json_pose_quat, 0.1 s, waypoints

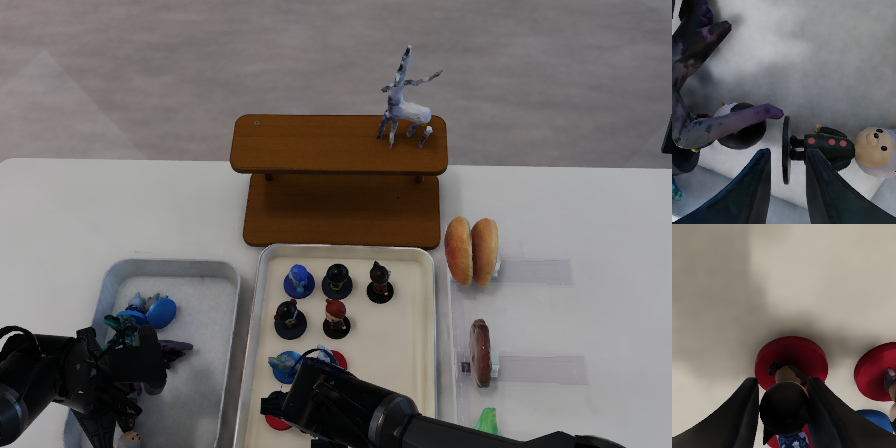R 238 40 43, 22 -1 -98, -3 100 -2, 24. L 238 314 48, 13 4 -99, -93 -35 -14, 18. Camera 5 -12 866, 52 7 -85, 6 -100 -4
{"right": {"position": [0.238, 0.040, 0.043], "rotation": [0.111, -0.015, 0.994, -0.007], "gripper": 0.024}, "left": {"position": [0.238, 0.314, 0.048], "rotation": [0.055, -0.820, 0.568, -0.044], "gripper": 0.018}}

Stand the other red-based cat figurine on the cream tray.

{"right": {"position": [0.238, 0.041, 0.042], "rotation": [0.114, -0.013, 0.993, -0.002], "gripper": 0.000}, "left": {"position": [0.241, 0.313, 0.045], "rotation": [0.057, -0.817, 0.572, -0.046]}}
